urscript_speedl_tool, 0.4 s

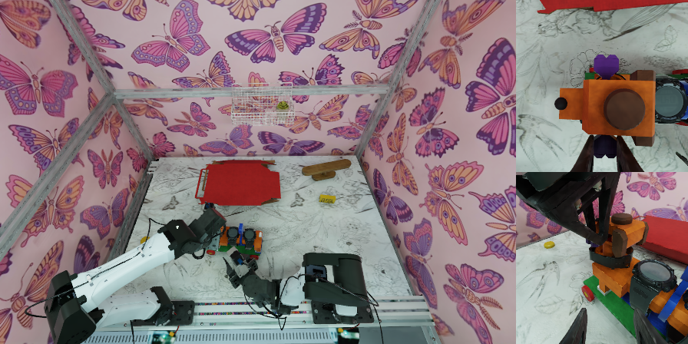R -106 791 264, -64 19 75, 76 -2 65, 43. L -180 751 322, 2 89 46, 99 3 -10, 21. Camera 906, -1 77 63, 100 1 0

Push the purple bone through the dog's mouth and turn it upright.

speedl(in_tool([0.000, 0.000, 0.000, 0.00, 0.00, 0.00]), a=5) # right
rq_move(134) # right
speedl(in_tool([0.000, -0.001, 0.000, -0.21, -0.01, -0.09]), a=5) # left
rq_move(255) # left
